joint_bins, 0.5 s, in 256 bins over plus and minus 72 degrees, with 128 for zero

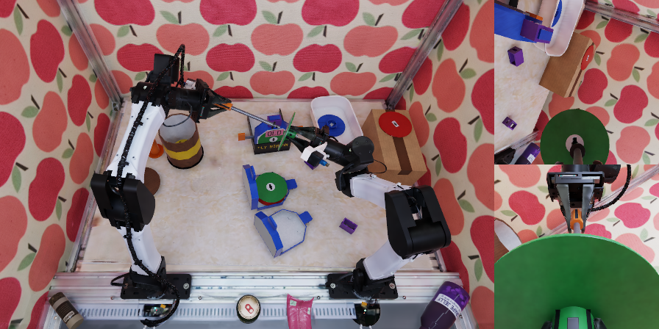R joints 11 93 43 69 -56 -44, 363 -87 291, 36 92 16, 43 -32 85, 26. L joints -9 108 114 -53 53 -66, 435 102 331, 27 -85 -44, 41 -31 86, 20. Camera -141 50 963, 51 -1 -86, 0 -100 1

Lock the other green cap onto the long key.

131 129 131 124 131 126 0 128 128 128 128 128 128 0
